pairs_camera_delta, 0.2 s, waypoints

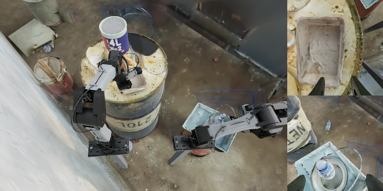R 583 122 1092, -23 -43 88, 96 -23 13, 91. L -87 -63 974, 31 25 91, 38 85 -37, 43. Camera 1816, -1 -47 -89

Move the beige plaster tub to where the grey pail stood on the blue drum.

R: position x=+0 y=+0 z=+0 rotation rx=-0.2 ry=-0.6 rz=-0.3 grip=+1 | L: position x=+11 y=+3 z=-7 rotation rx=+2.1 ry=+3.4 rz=+1.3 grip=+1
